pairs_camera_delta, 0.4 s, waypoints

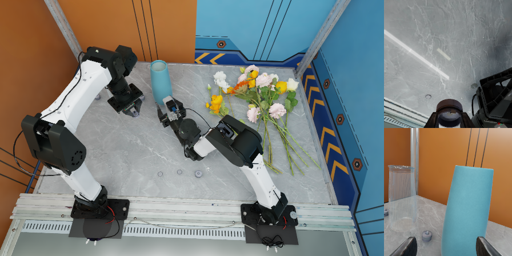R -111 -106 868, -51 -82 27, 86 -48 17, 59. L -206 -57 773, 12 50 86, 73 -63 27, 22. Camera 837, 2 -51 -86

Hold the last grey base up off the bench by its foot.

R: position x=-60 y=+57 z=-17 rotation rx=-0.5 ry=-3.9 rz=-7.9 grip=+1 | L: position x=+0 y=+0 z=+2 rotation rx=-0.8 ry=-0.4 rz=-0.4 grip=-13
